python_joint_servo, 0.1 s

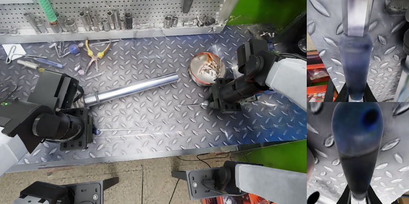R joints -11 83 47 -51 -15 79, 239 -234 48, 10 24 -97, -100 1 -10, 22. L joints -18 65 38 -53 10 -107, 175 145 63, 10 -20 -97, 99 -2 10, 21. Camera 59 0 552, 37 -8 -93, -10 -99 5
right.servo_j([-0.196, 1.457, 0.823, -0.884, -0.258, 1.383])
right.gripper.move(0.022)
left.servo_j([-0.308, 1.142, 0.660, -0.930, 0.167, -1.859])
left.gripper.move(0.021)

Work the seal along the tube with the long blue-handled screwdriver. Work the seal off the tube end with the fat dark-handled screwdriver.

right.servo_j([-0.192, 1.413, 0.890, -0.885, -0.354, 1.184])
right.gripper.move(0.000)
left.servo_j([-0.259, 1.113, 0.764, -0.964, 0.149, -1.652])
left.gripper.move(0.000)
